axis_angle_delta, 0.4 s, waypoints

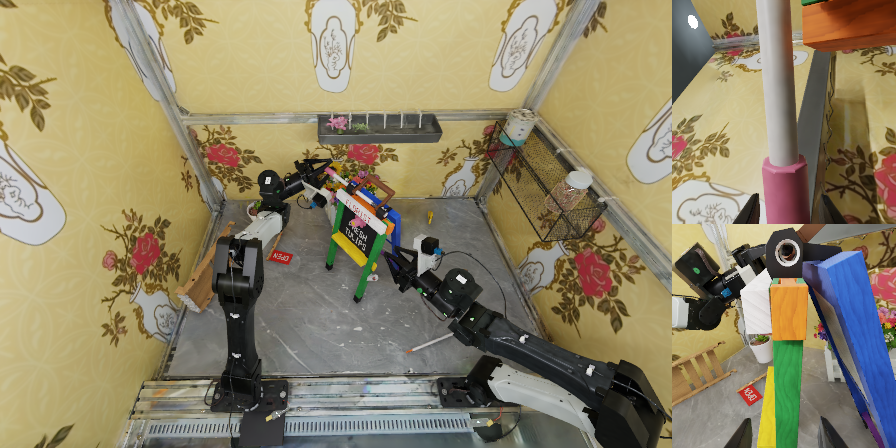R 271 -81 286, 79 61 0, 60 -77 -22, 38. L 531 84 370, 38 -89 25, 20 -19 -96, 36. Camera -140 64 889, 65 0 -76, -1 -100 -1

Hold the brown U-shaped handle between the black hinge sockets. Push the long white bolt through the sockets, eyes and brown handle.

right position: 2.3 1.5 0.0; rotation: -0.26 -0.85 0.45 0.5; gripper: 3.9
left position: -0.5 1.5 0.1; rotation: 0.13 0.13 -0.98 6.4; gripper: 3.6
